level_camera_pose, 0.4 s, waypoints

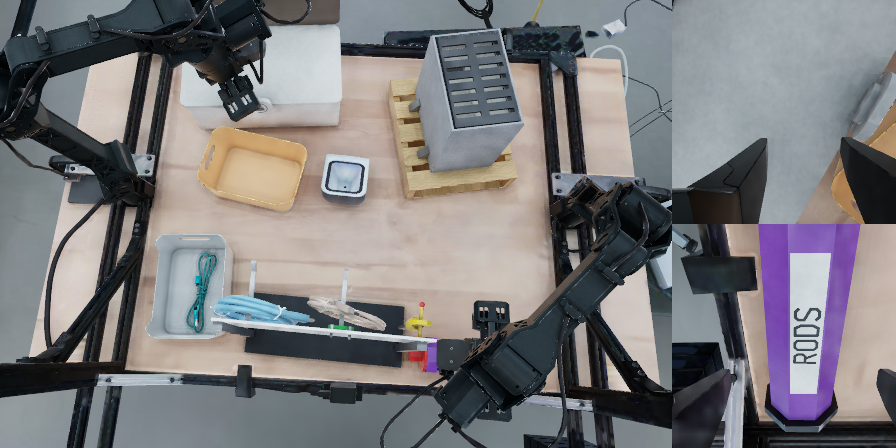R 262 844 -8, 22 97 -3, 8 1 100, 77. L -187 751 484, 9 95 31, 47 24 -85, 39. Camera 942, 0 96 27, 100 0 0
R565711248522597497508501600077 L453688371509595531547524415039

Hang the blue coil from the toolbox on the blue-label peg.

R566711248522597497508501600078 L460690378504596527586510450040
